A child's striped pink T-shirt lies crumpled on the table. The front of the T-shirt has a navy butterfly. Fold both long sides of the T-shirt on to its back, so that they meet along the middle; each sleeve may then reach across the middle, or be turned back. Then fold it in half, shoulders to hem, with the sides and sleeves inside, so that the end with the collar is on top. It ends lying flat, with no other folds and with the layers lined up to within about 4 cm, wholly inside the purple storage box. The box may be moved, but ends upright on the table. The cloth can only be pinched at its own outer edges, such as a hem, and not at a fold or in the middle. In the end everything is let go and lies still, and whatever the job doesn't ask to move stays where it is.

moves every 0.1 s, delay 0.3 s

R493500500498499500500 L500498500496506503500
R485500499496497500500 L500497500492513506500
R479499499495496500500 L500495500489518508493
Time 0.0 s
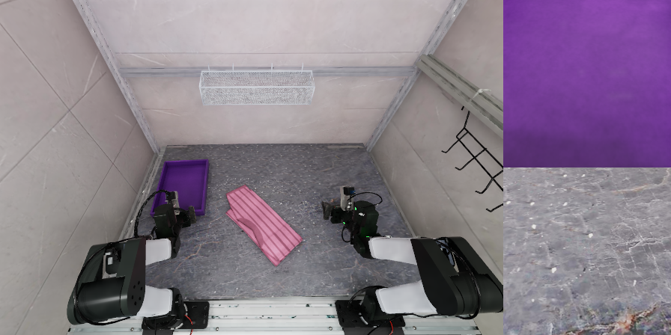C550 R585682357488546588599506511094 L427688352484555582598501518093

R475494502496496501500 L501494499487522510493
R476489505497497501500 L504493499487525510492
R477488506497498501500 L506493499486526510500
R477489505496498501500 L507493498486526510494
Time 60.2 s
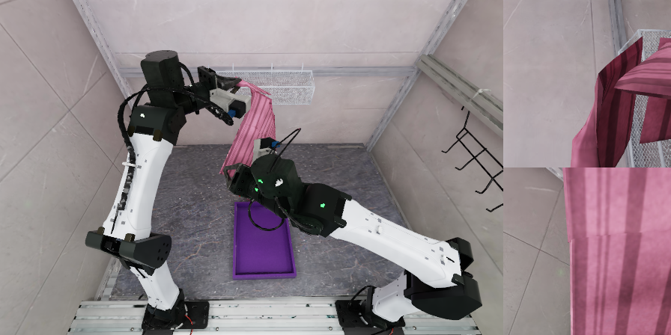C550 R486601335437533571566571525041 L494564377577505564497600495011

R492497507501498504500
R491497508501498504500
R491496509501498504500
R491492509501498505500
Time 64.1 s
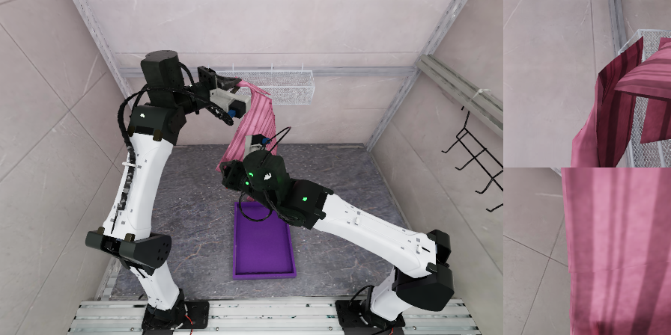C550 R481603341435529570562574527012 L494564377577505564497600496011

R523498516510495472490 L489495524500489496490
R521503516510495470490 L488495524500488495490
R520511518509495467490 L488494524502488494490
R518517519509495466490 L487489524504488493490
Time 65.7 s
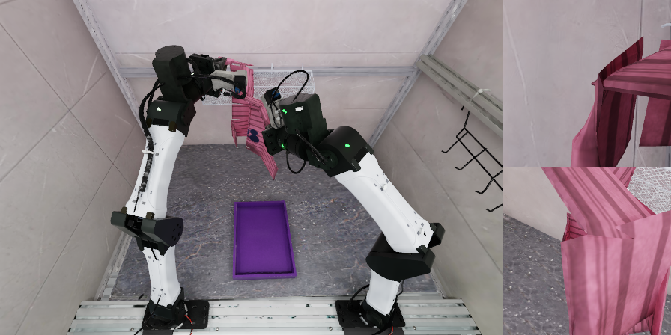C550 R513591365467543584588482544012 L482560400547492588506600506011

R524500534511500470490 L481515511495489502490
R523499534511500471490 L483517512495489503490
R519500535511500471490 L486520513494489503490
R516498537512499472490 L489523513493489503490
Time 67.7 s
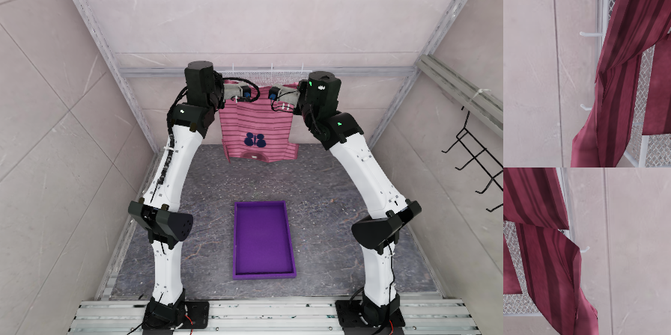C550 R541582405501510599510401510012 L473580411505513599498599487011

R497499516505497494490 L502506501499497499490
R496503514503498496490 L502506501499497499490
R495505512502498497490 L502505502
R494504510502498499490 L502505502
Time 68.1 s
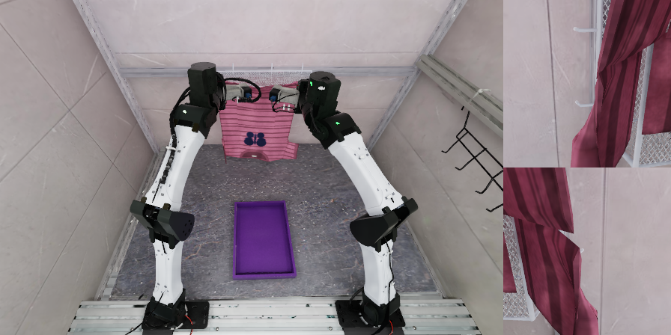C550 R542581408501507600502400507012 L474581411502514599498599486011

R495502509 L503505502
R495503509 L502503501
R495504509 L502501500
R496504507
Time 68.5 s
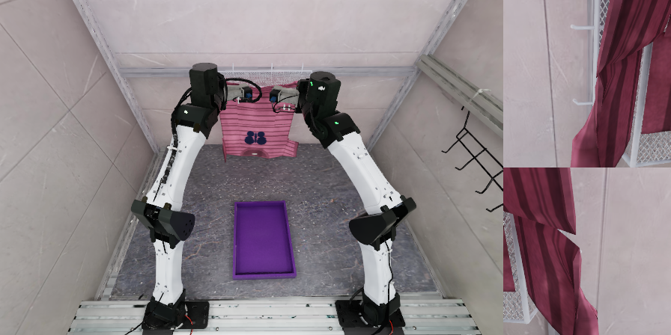C550 R542582409501506600498400506012 L473582411501514599498599486011

R497502505
R499499501
R500496500
R501497499
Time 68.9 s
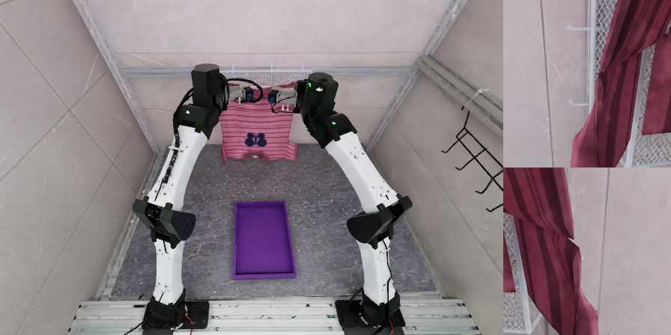C550 R541583411500505600498400505012 L474583412500515599499599485011

R501498499
hold
hold
hold
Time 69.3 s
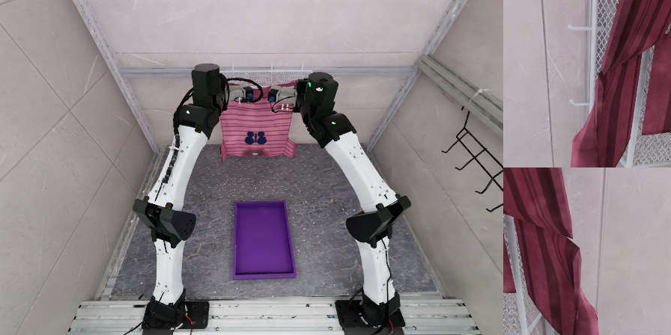C550 R541582411499504600499400504012 L474583412500514599500599486011

hold
hold
hold
hold
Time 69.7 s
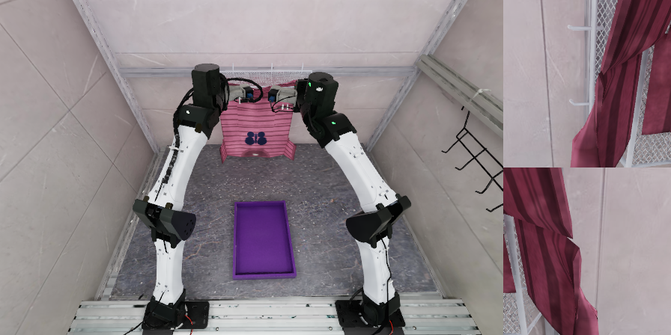C550 R541582411499504600499400504012 L474583412500514599499599486011

hold
hold
hold
hold
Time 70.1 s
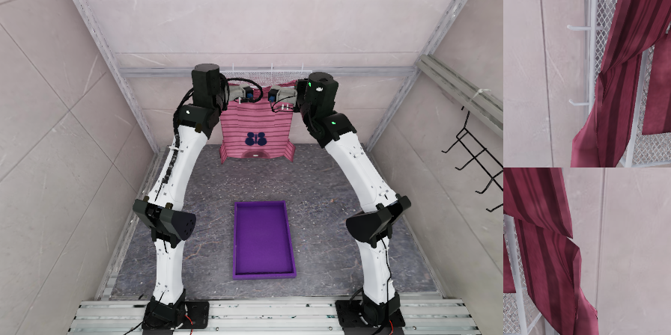C550 R541582411499504600499400504012 L474583412500515599499599485011

hold
hold
hold
hold
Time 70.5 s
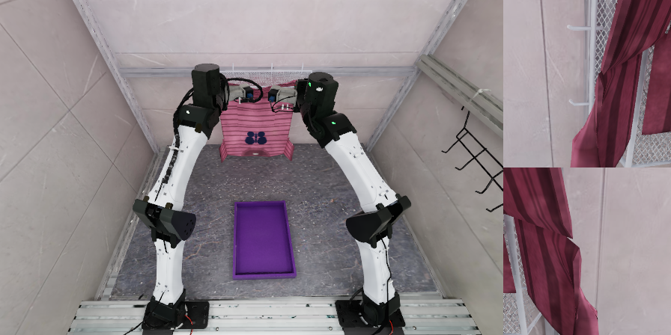C550 R541582411499504600499400504012 L474583412500515599499599485011

hold
hold
hold
hold
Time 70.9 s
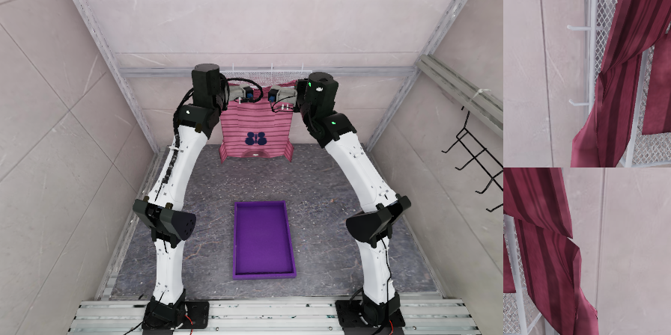C550 R541582411499504600499400504012 L474583412500515599499599485011

hold
hold
hold
hold
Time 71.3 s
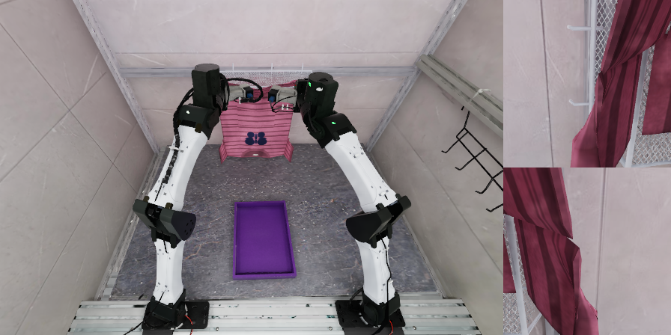C550 R541582411499504600499400504012 L474583412500515599499599485011

hold
hold
hold
hold
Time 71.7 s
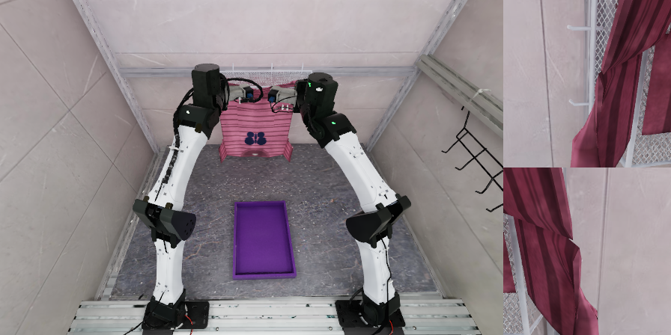C550 R541583411499505600499400505012 L474583412500515599499599485011

hold
hold
hold
hold
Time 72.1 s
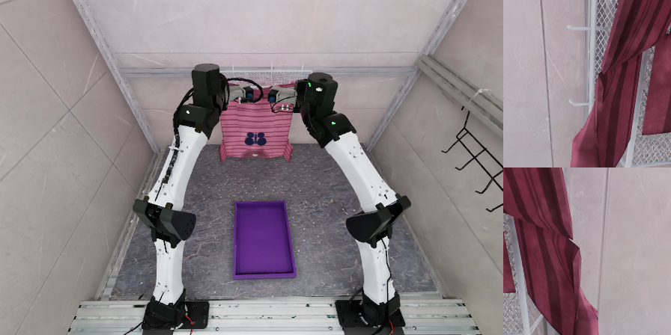C550 R541583411499505600498400505012 L474583412500515599499599485011

hold
hold
hold
hold
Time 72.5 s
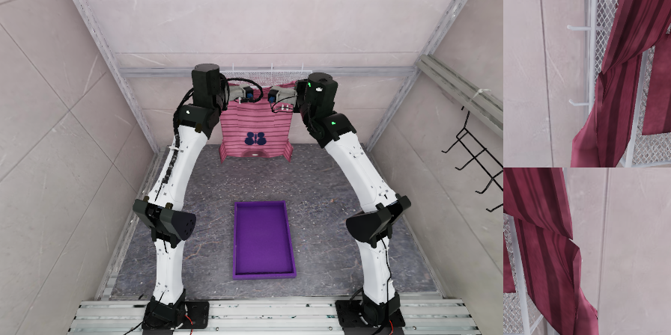C550 R541583411499505600498400505012 L474583412500515599499599485011

hold
hold
hold
hold
hold
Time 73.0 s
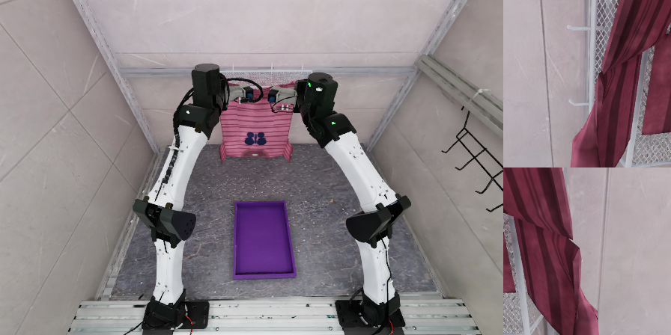C550 R541583411499505600498400505012 L474583412500515599499599485011

hold
hold
hold
hold
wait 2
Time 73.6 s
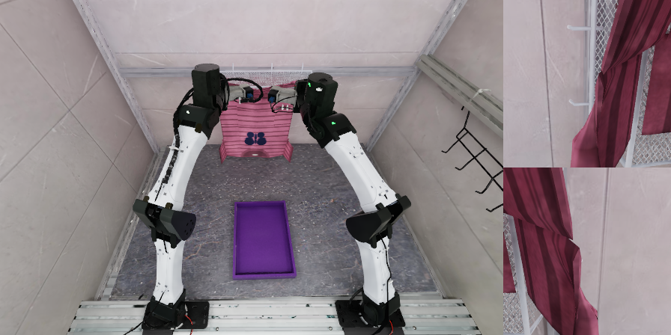C550 R541583411500505600498400505012 L474583412500515599499599485011

R501506470494499500490 L501506468498499500490
R502511440488498500490 L502512436496498500490
R504519422487499501490 L502520414496498499490
R501510416493498504490 L498499410505497495490
R500527424496499505490 L493505420508495493490
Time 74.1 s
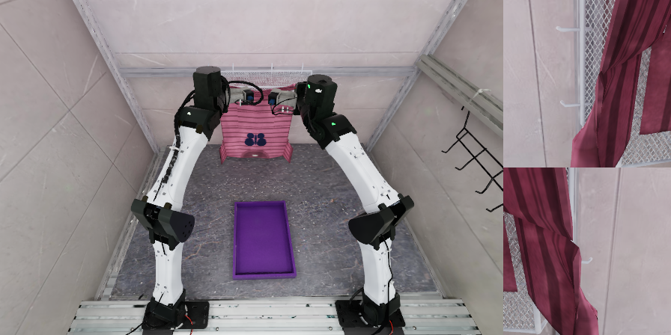C550 R542588409500512599496401512012 L475590409500521598497598479011

R500548435497501503490 L492527430506494493490
R498561437497502502490 L494547432503494495490
R496560434499502503490 L497553429502495496490
R498552431502502504490 L496549427503495495490
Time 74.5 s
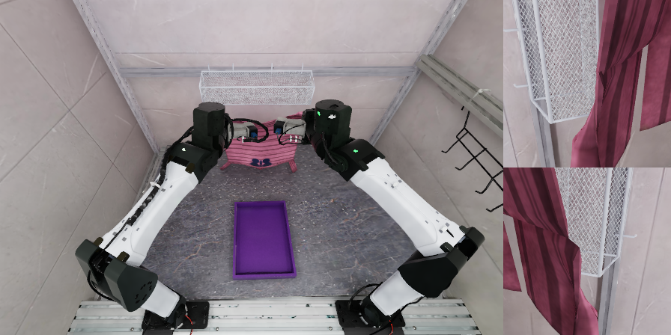C550 R543596380497524597496403523012 L477599380501526596494596474011

R501545431503503506490 L494544427504494494490
R502545438503504506490 L492546435504493493490
R502551445502505505490 L491553441502492494490
R502558450500505504490 L490560447500492495490
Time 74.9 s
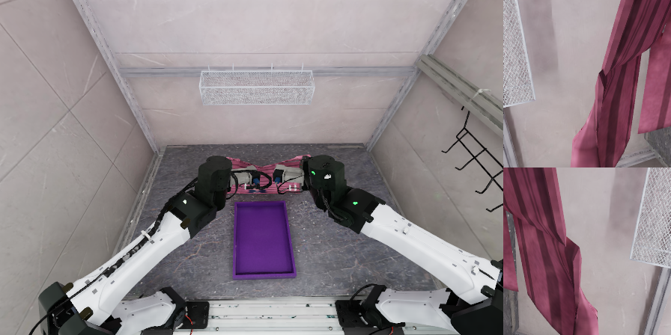C550 R542620356496530595492405530012 L478620355502530595492595471011

R503563451499505503490 L490564448499492496490
R504562452499506503490 L489564449499491496490
R505561452499506503490 L487565450498491496490
R506559454498506502490 L484564452498490498490
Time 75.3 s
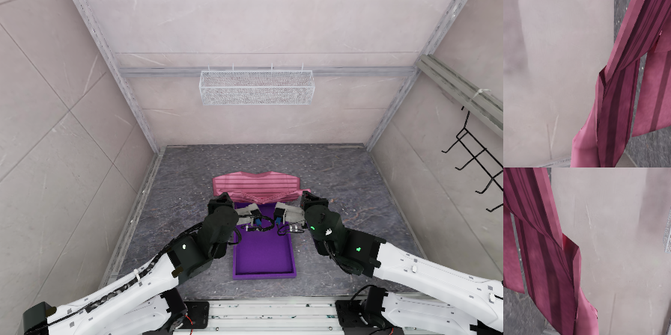C550 R542638335494531595494405530012 L480638334504530595494595471011

R508560455497507500490 L481563454497489499490
R510560457496507498490 L480560457497489501490
R513558458496507497490 L477557459497489501490
R517552460496507497490 L474548462499489500490
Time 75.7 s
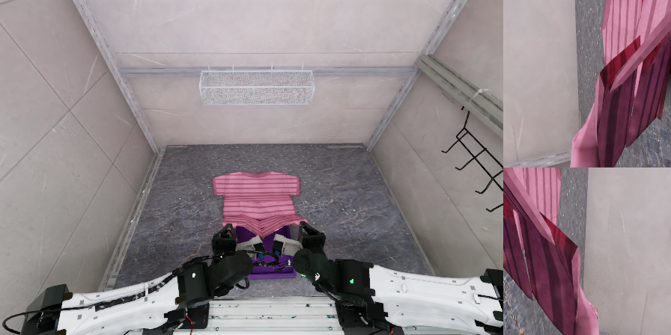C550 R540656318492533594498406533012 L483656317507533594497594467011

R518545462497507497490 L476537464500490497490
R515536465498506498490 L480529466501491497490
R512530465498506498490 L481526467500491497490
R512519477499505498490 L479514481500491499490
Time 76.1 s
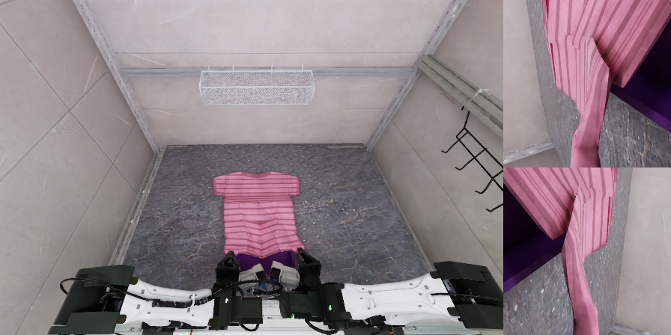C550 R539675304494540591497408540012 L483676302503540592494592460011

R513509489500505496490 L478503494501492500490
R514502499501505495490 L477495504503493503490
R512500501501503492490 L479493506504496506490
R510500501502501490490 L480493506504497508490
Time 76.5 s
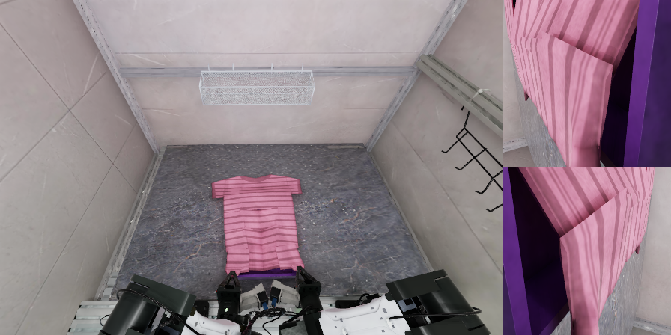C550 R539684293494542590504410543012 L483686291503543590503590457011

R510500501502501489490 L481493507504498510490
R509500501502500490490 L482493506504499510490
R508500501501500491490 L484494505504499510490
R507499501501500494490 L487495505503500508490
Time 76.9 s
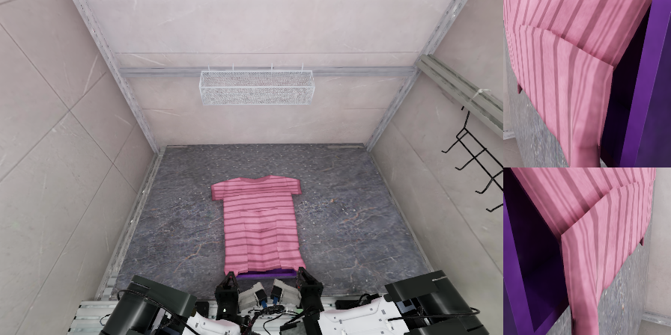C550 R540684293495543590506410543012 L482686291502543590508590457011

R504499501501500495490 L491496503502500506490
R502500500501499497490 L495498502501500504490
L499498501
hold
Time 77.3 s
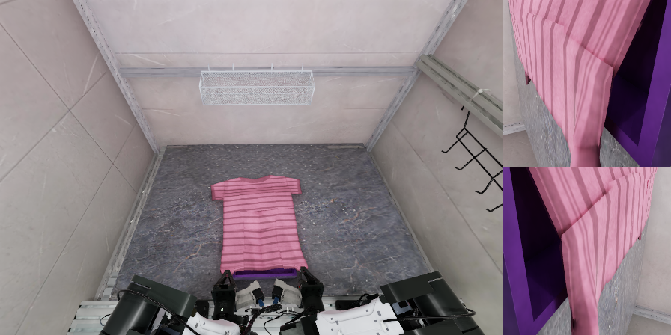C550 R542684293499542591500409542012 L479684292499541591503591459011

hold
hold
hold
L502500500
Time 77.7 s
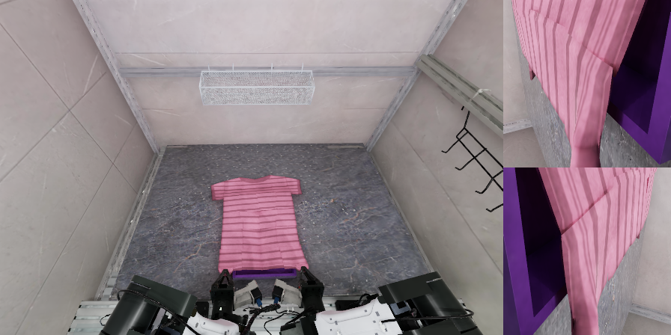C550 R542684293499542591499409542012 L478684292497540591500591460011

L502500500
L502500500
L502500499
L502500499
R500500501500500501519 L502500499500501499519
R501500501500500501519 L502500499500501499519
